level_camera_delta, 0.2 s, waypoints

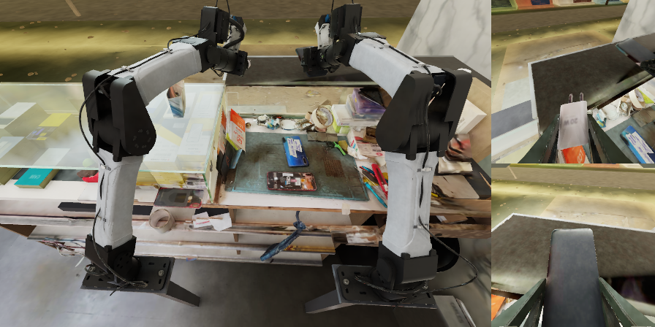R 233 304 720, -12 49 86, 99 -1 15, 72. L -20 293 684, 40 46 79, 89 0 -45, 37. Camera 549, -2 77 64, 100 2 0

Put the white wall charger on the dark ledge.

R487479524509500502459 L492501537507496496463
